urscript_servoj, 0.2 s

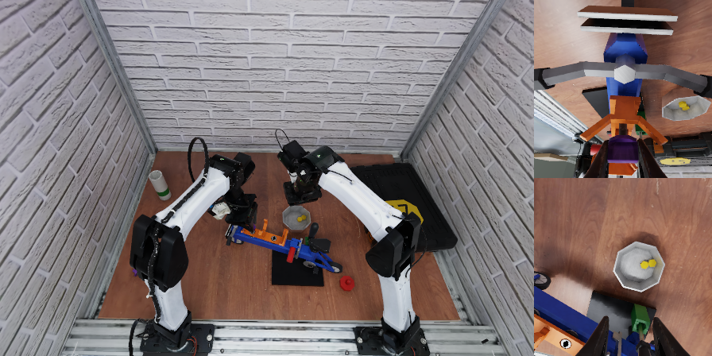R joints 39 119 126 -82 7 23, 360 -39 192, 24 6 -97, 25 -97 0, 39. L joints -25 104 96 -81 21 -101, 282 106 164, -15 -33 -93, 96 -27 -6, 23. Camera -115 66 891, 63 -1 -78, 1 -100 2
servoj([0.6801, 2.0855, 2.1915, -1.4353, 0.1135, 0.4101]) # right
rq_move(149) # right
servoj([-0.4336, 1.8217, 1.6767, -1.4131, 0.3700, -1.7554]) # left
rq_move(192) # left

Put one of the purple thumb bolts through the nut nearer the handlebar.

rq_move(150) # right
servoj([-0.4398, 1.8156, 1.6621, -1.3991, 0.3650, -1.7630]) # left
rq_move(255) # left
